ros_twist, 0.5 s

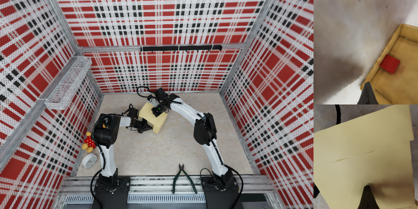R 424 65 133, 21 46 -86, 73 -66 -17, 0. L 364 96 25, 10 -77 -63, 31 -57 76, 0. Camera -123 35 884, 64 1 -77, 0 -100 -2

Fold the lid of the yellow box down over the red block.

right_twist: {linear: {x: -0.051, y: -0.068, z: 0.025}, angular: {x: 0.04, y: -0.03, z: -0.03}}
right_gripper: {position: 0.000}
left_twist: {linear: {x: -0.008, y: -0.013, z: 0.021}, angular: {x: 0.43, y: -0.31, z: 0.00}}
left_gripper: {position: 0.000}
